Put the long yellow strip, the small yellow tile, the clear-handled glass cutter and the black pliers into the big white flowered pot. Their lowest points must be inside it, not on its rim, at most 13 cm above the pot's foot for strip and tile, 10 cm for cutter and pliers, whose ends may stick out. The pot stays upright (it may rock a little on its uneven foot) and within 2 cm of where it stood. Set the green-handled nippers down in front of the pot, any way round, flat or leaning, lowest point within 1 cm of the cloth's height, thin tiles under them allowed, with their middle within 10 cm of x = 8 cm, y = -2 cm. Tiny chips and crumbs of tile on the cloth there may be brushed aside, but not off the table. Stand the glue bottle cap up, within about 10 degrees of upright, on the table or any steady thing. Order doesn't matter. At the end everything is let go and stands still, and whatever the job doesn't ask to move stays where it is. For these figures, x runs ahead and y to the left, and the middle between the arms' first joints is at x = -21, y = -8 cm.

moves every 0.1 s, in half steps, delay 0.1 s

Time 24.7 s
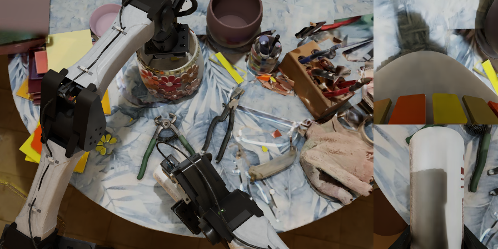C571 R504700278479595521572500570057 L492705369519597515598481498032

R478444526522466472490 L503442493510500496500
R487464522521464466490 L503434491510500498500
R491468522520464462490 L502434488510502498500
R490464526522462462490 L502434486508502501500
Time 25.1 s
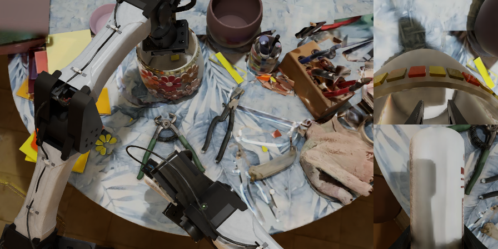C571 R502695279490597521557488581057 L492698369521596518598479498032

R488462528522462464490 L499432482509502503500
R492464528522462464490 L497424480512502502500
R492464526520464462490 L497408484516502501500
R492464526520464462490 L479408471517504503500
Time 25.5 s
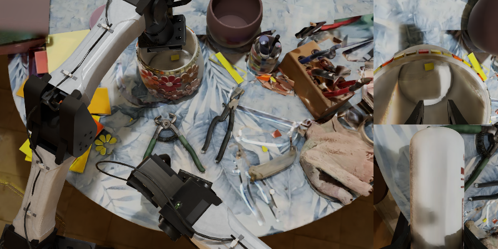C571 R501694279505597524536476590057 L491689366521596520598479498032

R490466526520464464490 L463420462515504506500
R492466526520472474490 L469450471513504506500
R494466523518474475490 L461462472512506508500
R494464523518472473490 L450474468510508511500
